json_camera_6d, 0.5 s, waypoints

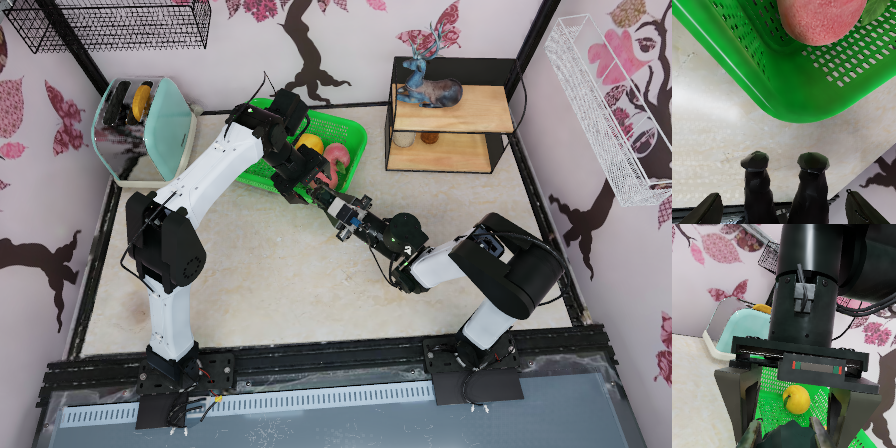R -24 -56 795, -81 -57 13, 57 -82 -9, 29. L -46 -80 859, 44 39 81, 69 -72 -3, 70. Camera 882, -1 -48 -88
{"right": {"position": [-0.024, -0.056, 0.795], "rotation": [-0.160, -0.004, -0.987, 0.567, -0.819, -0.089], "gripper": 0.029}, "left": {"position": [-0.046, -0.080, 0.859], "rotation": [-0.573, -0.571, 0.588, 0.692, -0.721, -0.025], "gripper": 0.070}}

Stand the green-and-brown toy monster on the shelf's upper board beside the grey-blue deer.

{"right": {"position": [-0.023, -0.057, 0.791], "rotation": [-0.155, 0.010, -0.988, 0.570, -0.816, -0.098], "gripper": 0.000}, "left": {"position": [-0.056, -0.107, 0.818], "rotation": [-0.560, -0.598, 0.573, 0.690, -0.719, -0.075], "gripper": 0.071}}
